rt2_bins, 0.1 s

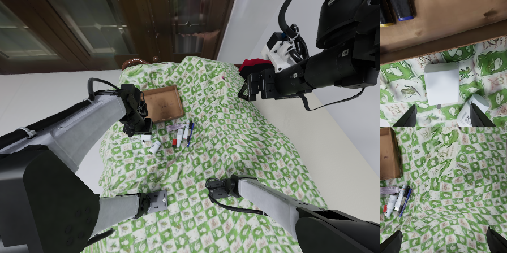R 278 -233 326, 46 1 -89, 0 -100 -1, 92. L 294 175 77, 0 3 -100, -13 -99 -3, 57. Camera 89 17 568, 39 -13 -91, -15 -99 7

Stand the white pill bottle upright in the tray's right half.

0 128 128 128 128 128 128 0 122 125 130 131 138 120 99
